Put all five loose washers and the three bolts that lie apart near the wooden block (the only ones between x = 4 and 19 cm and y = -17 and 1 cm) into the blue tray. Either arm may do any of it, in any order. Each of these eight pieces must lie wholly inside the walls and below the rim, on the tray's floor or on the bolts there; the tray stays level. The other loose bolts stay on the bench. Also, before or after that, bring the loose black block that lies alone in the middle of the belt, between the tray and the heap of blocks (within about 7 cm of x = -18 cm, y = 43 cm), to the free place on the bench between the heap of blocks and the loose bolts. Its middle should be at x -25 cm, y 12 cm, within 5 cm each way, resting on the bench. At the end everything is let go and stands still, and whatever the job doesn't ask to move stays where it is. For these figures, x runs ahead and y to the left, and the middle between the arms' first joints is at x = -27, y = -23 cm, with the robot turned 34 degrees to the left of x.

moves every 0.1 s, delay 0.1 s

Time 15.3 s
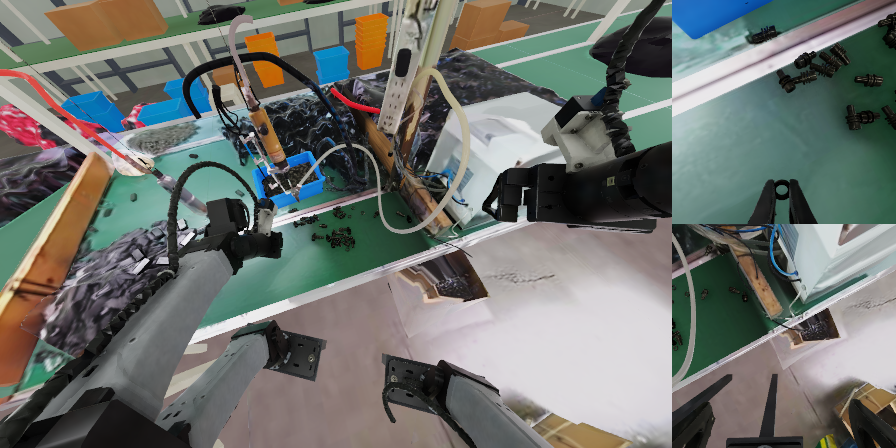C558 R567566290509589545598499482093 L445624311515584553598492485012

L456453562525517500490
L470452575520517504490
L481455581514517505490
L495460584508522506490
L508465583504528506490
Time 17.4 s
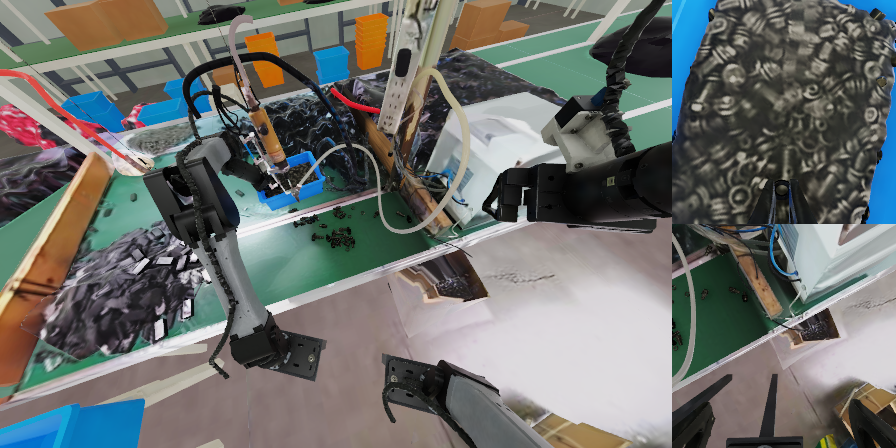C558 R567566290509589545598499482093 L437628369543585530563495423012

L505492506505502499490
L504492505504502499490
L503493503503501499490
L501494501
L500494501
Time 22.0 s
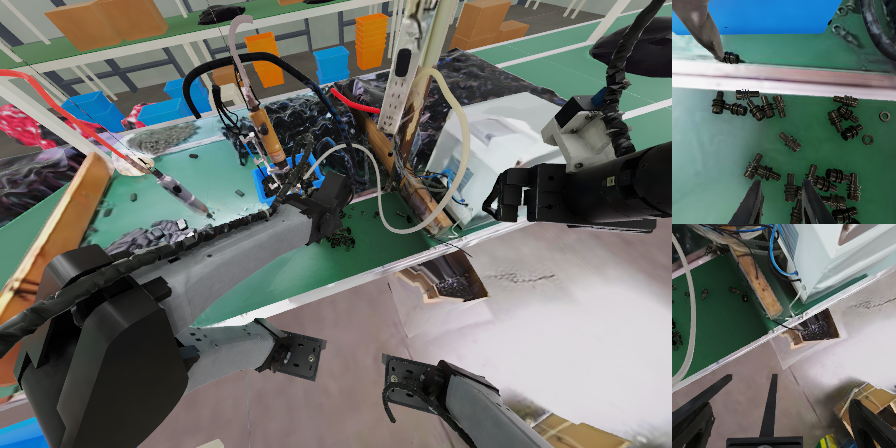C558 R567566290509589545598499482093 L483619325478584550589497545028

L539518523487462495500
L536521520486464494500
L528524513486468494500
L523526508487472496500
L513525501489477499500
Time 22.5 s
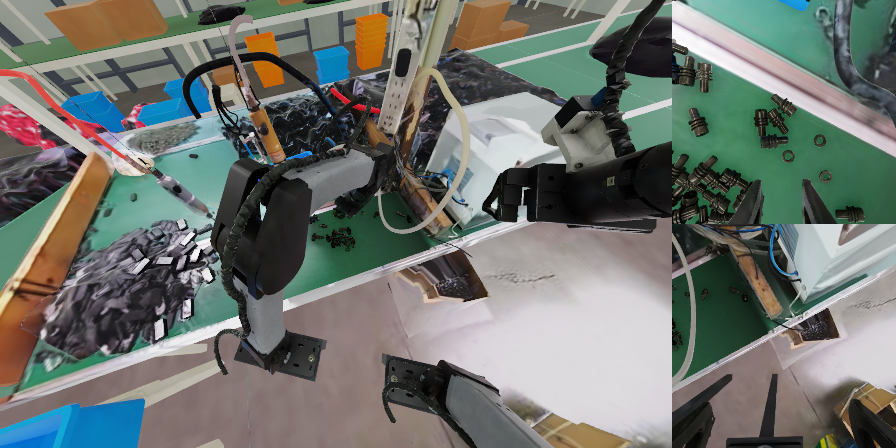C558 R567566290509589545598499482093 L502625338475593529565494576028

L506523498491482501500
L499518495493488503500
L496513495495492505500
L494511497497495505500
L494511498498497506500
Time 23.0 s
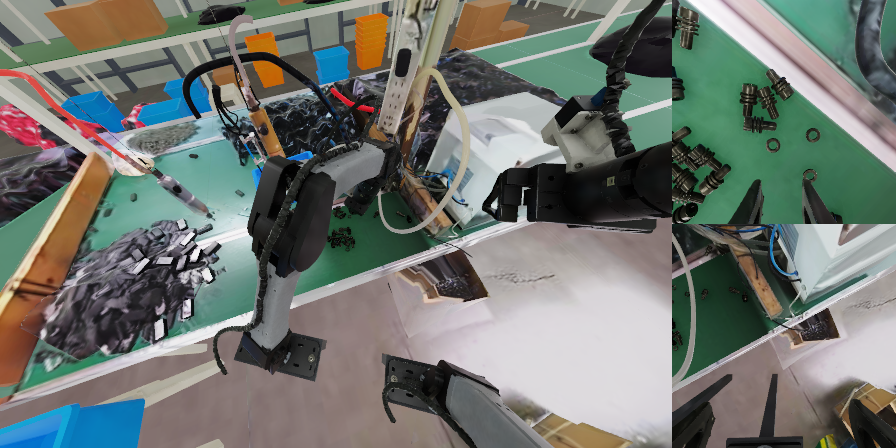C558 R567566290509589545598499482093 L505628338476595519553496585028

L494511499498498506500
L494511499498499506500
L494509500498499506500
L495505501500500505500
L497500502501500503500
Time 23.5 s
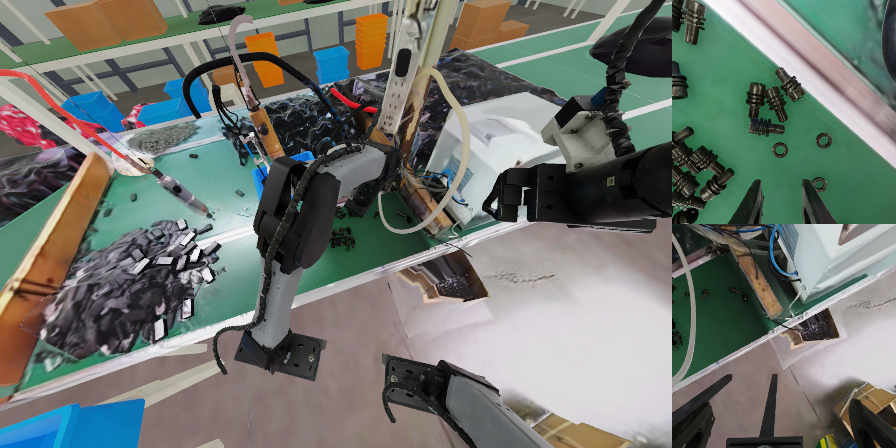C558 R567566290509589545598499482093 L503631337472595516552501586028

L498498502
L499498501
hold
hold
hold
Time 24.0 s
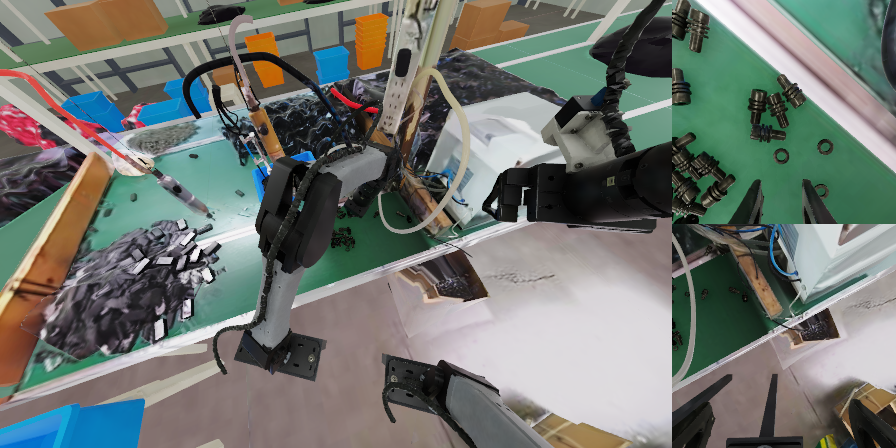C558 R567566290509589545598499482093 L503631337470594517552501586028

hold
L502493510506500496500
L503488520511500492500
L500506516508500494500
L497524509503501497500
L491527499498501501500
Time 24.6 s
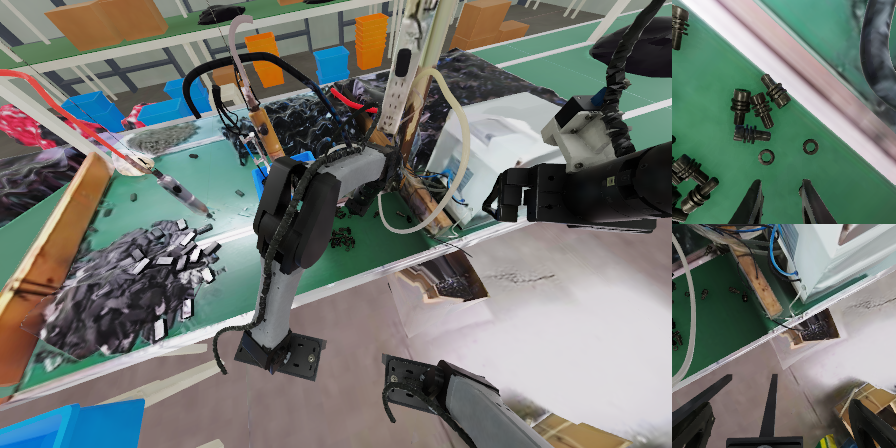C558 R567566290509589545598499482093 L504633340474594522552495586028

L488524493494501504500
L489518493494501503500
L490514495495500503500
L491510496496500502500
L492510496497500502500
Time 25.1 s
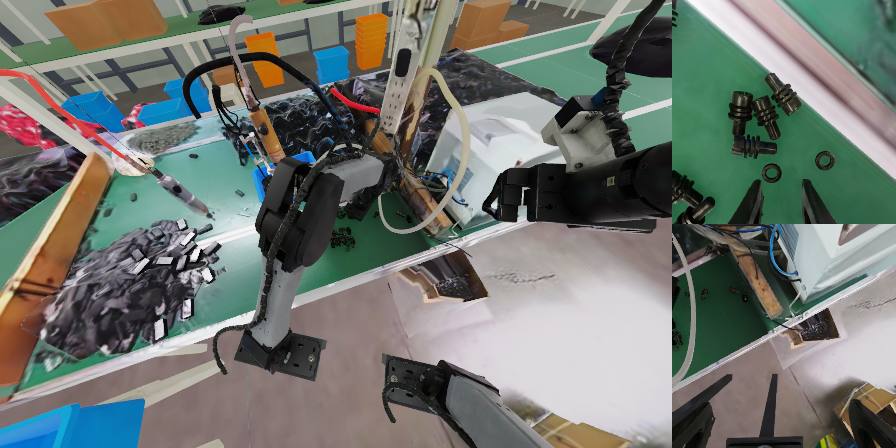C558 R567566290509589545598499482093 L503636339472594520552497585028

L492509496497500502500
L492509496497500502500
L493508497497500501500
L495506498
L498504499
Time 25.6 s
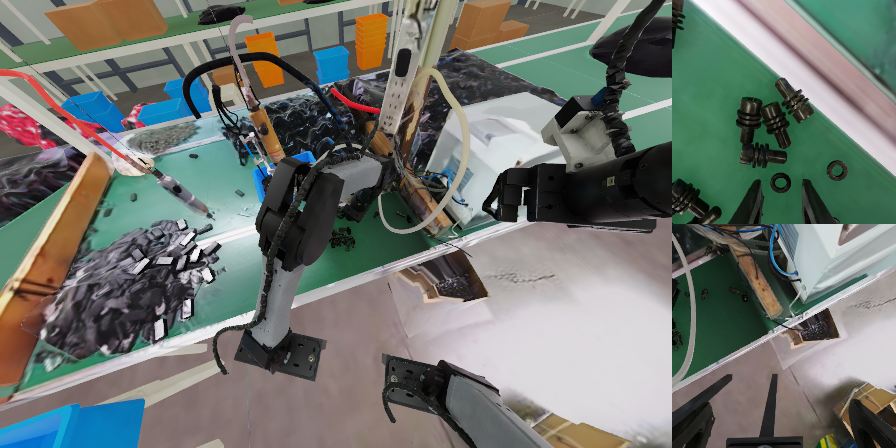C558 R567566290509589545598499482093 L501638338471594518552500585028

L498504499
L499504499
L499503499
L499504499
L499503499
L499503499
L499503499
L499503499
L499503499
L499503499499500500471
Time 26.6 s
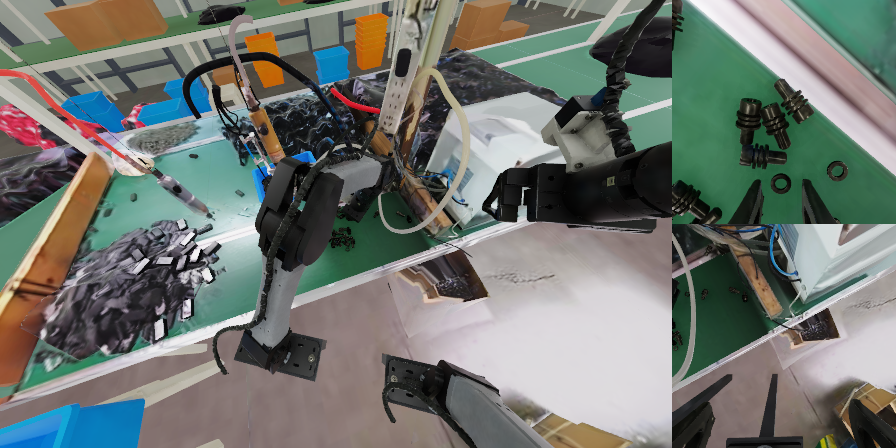C558 R567566290509589545598499482093 L501638338471594518552500585020

L499503499499500500471
L500503499499500500488
L500503499499500499489
L501503499499500499489
L501500499500500499490
L502497500501500498490
L504472504507500495490
L507447508512500491490
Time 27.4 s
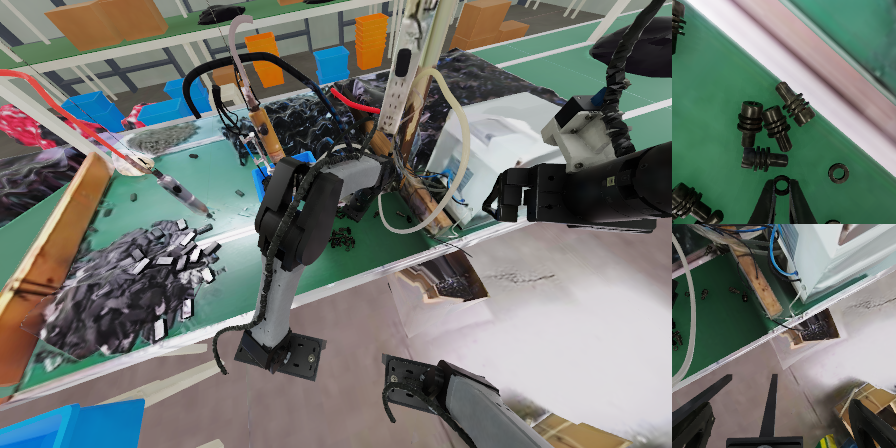C558 R567566290509589545598499482093 L501638338471594518552500585012

L507435505514502492490
L509425504516504492490
L492425492520512499490
L474430481523519507490
L450449472524526516490
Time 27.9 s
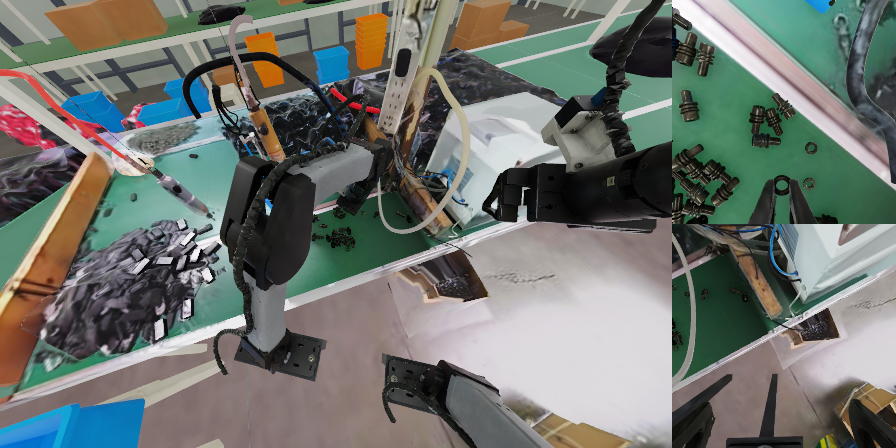C558 R567566290509589545598499482093 L495621334475592531558489581012

L441461476526531520490
L435473483524532520490
L433476492522532520490
L440470503520531515490
L448465507519531512490
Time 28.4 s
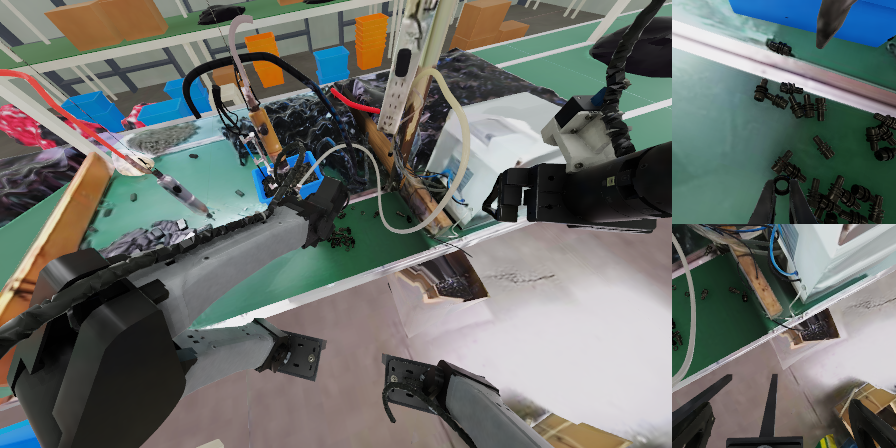C558 R567566290509589545598499482093 L461620316470579553585497552012

L459464512517531508490
L465468513514532506490
L473472517511533504490
L478474520510533502490
L483474528510535501490
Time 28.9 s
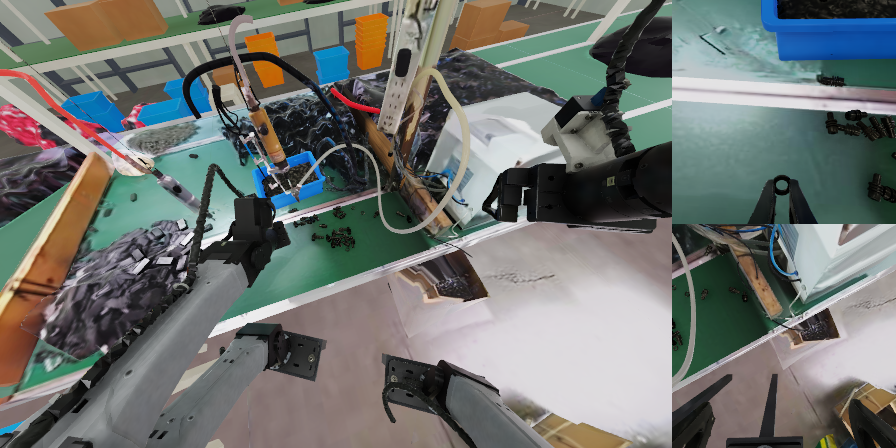C558 R567566290509589545598499482093 L441618314479576561594499533012

L484474534510536500490
L486468550511540500490
L485456566515543500490
L494450582516548501490
L504452587514551502490
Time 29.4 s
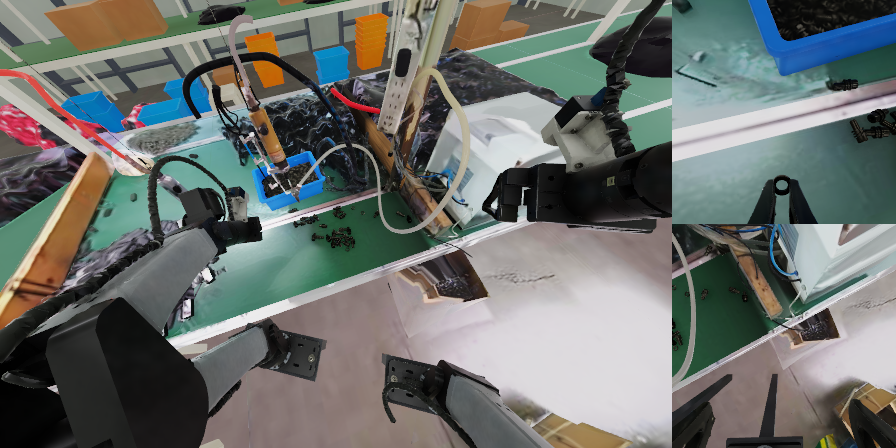C558 R567566290509589545598499482093 L429619327506579561600493499012

L518458587511552502490
L526462583509551502490
L535473573507549502490
L540483564505546501490
L539499548503539501490
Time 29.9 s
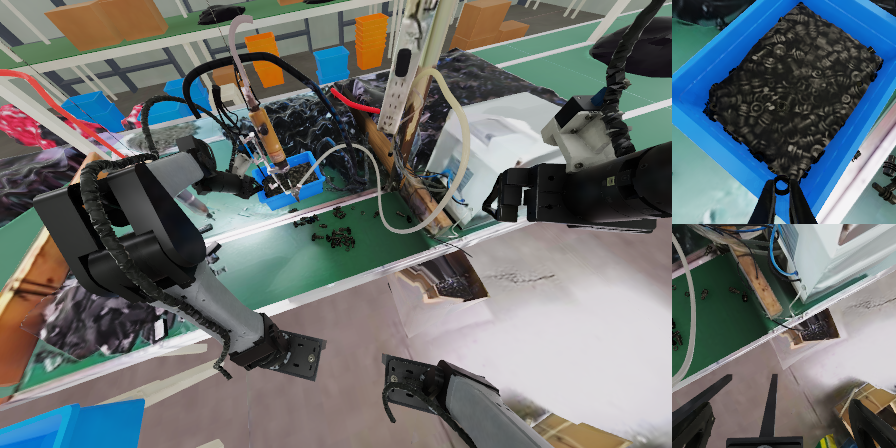C558 R567566290509589545598499482093 L431615361537578551583496445012

L537510537502533500490
L532514524503524499490
L527512520505518499490
L522503513506512498490
L519495513507508498490
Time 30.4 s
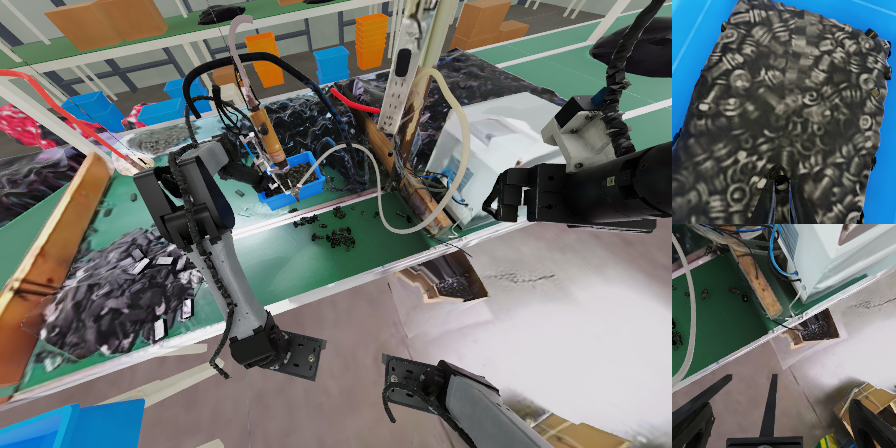C558 R567566290509589545598499482093 L439627370549580536565494424012

L515493511506505498490
L515492510505504498490
L514492510505504499490
L514492510505504499490
L514493509505504499490
L514492509505504499490
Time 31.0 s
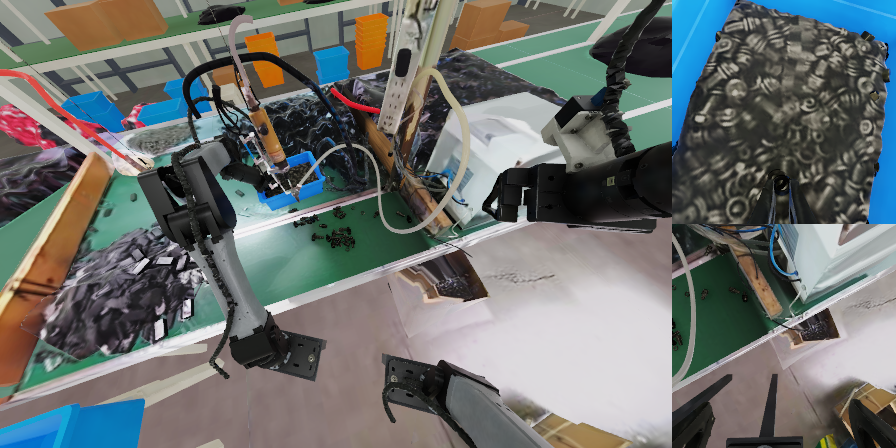C558 R567566290509589545598499482093 L440627371549579536564495423012

L512493508504503499490
L508493506503502498490
L502493504
L499493503
L498494503
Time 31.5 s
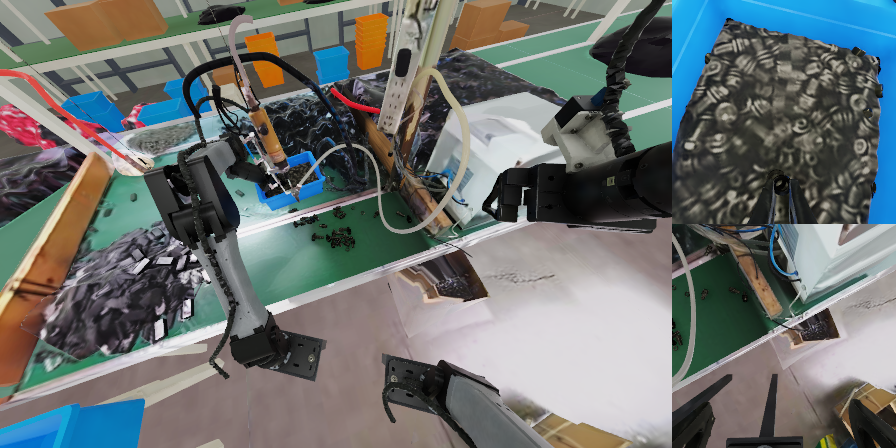C558 R567566290509589545598499482093 L443627372552578536561496421012

L497494502
L498494502
L499496501
L500497500
hold
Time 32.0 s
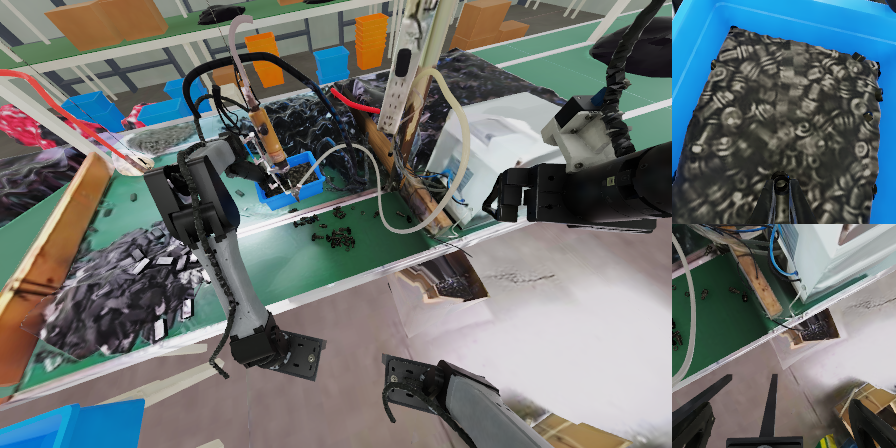C558 R567566290509589545598499482093 L443626373552577537561497421012

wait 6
L500495500501500501517
L499492500501500501517
L497473499504499502515
L495454498507499502500
L489438493509495503500
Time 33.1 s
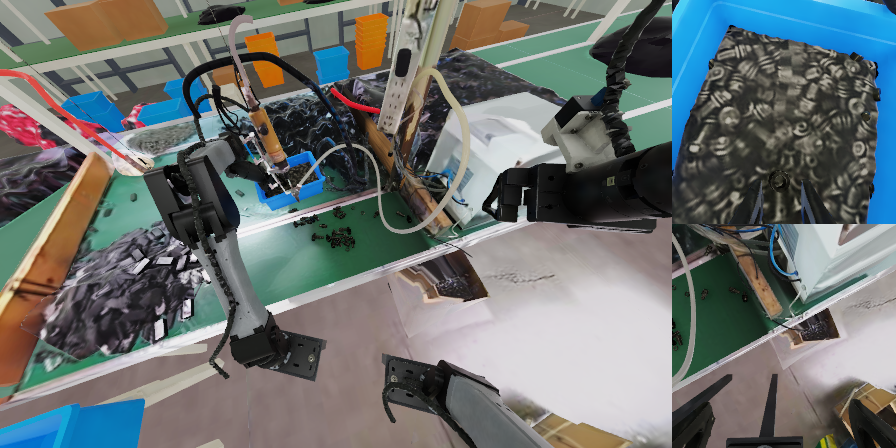C558 R567566290509589545598499482093 L443625372552577537561496421028

L483428488511490503500
L477435476511482501500
L474451465510475499500
L474477452507468498500
L474492446506464498500
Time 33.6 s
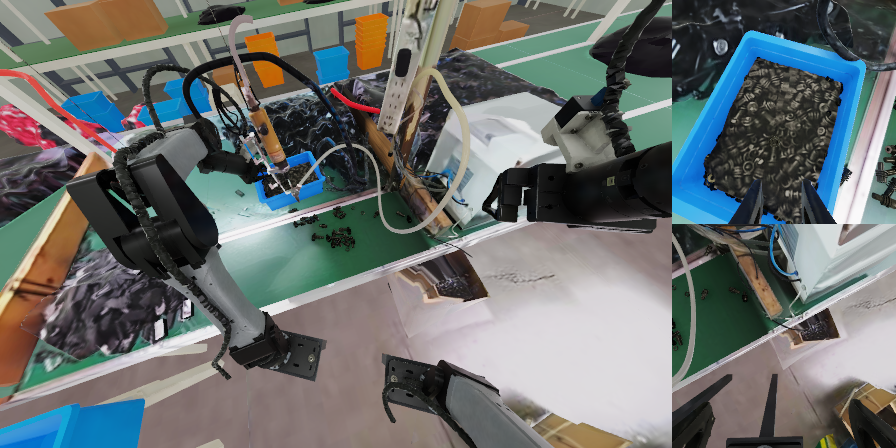C558 R567566290509589545598499482093 L438604359544573553575503434028

L477505436504464497500
L477509431504466497500
L486508437505473498500
L496507444506481499500
L517504460506488502500
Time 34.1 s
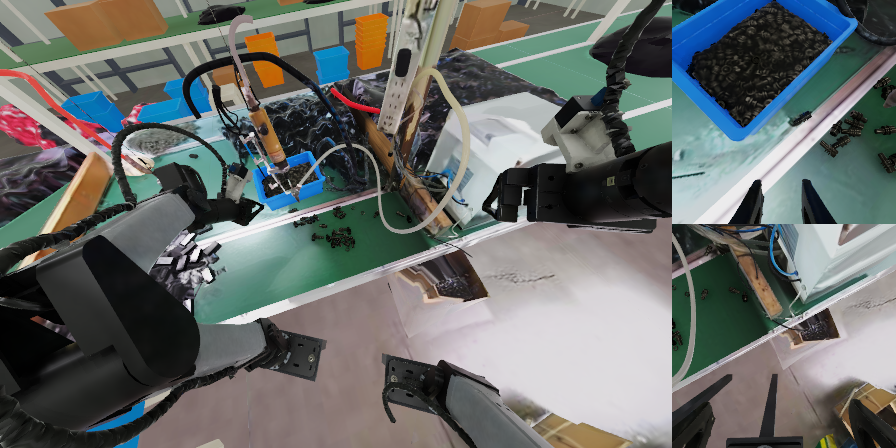C558 R567566290509589545598499482093 L436609328528571565593497464028

L532505468506492503500
L551507484504494503500
L562509495502495502500
L564515509497494502500
L561521517492491503500
